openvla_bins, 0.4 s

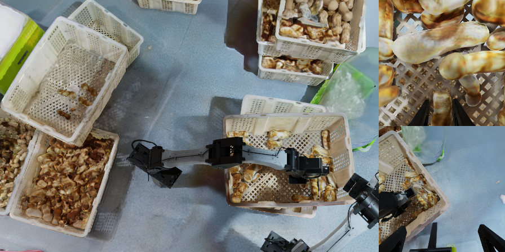R 575 207 1534, 27 -10 96, 81 56 -17, 94. L 443 196 1875, 36 29 89, -6 96 -29, 32. Camera 2209, 0 -29 -96

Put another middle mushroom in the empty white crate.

128 128 128 128 128 128 255 128 127 129 129 128 128 77
